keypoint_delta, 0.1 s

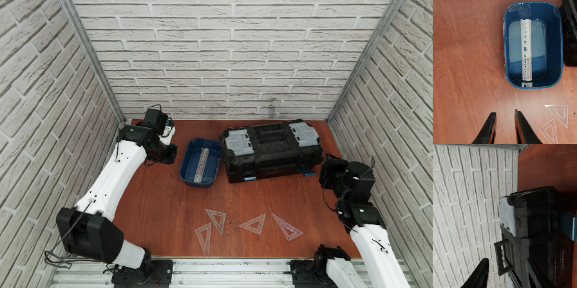R 386 630 423, 8 35 93, -4 94 -35, 40. L -176 648 453, 10 92 39, 98 -2 -21, 23. Camera 878, 0 78 62, 100 0 0

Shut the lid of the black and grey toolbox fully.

R500500500500504498500496502 L482476488490485534498483528
